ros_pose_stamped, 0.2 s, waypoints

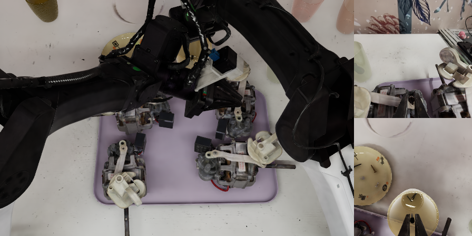R 498 -36 125, 37 11 -92, 32 -95 1, 6. L 328 -115 133, -13 -93 -35, -99 12 5, 8. Camera -2 1 728, 44 -1 -90, -1 -100 0
right_pose: {position: {x: 0.4981, y: -0.0360, z: 0.1251}, orientation: {x: -0.968, y: -0.160, z: -0.194, w: 0.027}}
right_gripper: {position: 0.0055}
left_pose: {position: {x: 0.3276, y: -0.1153, z: 0.1326}, orientation: {x: 0.555, y: -0.606, z: 0.361, w: 0.441}}
left_gripper: {position: 0.0076}

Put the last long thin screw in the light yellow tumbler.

right_pose: {position: {x: 0.5033, y: -0.0347, z: 0.1019}, orientation: {x: -0.970, y: -0.160, z: -0.183, w: 0.026}}
right_gripper: {position: 0.0012}
left_pose: {position: {x: 0.3247, y: -0.1165, z: 0.1264}, orientation: {x: 0.559, y: -0.604, z: 0.359, w: 0.440}}
left_gripper: {position: 0.0031}
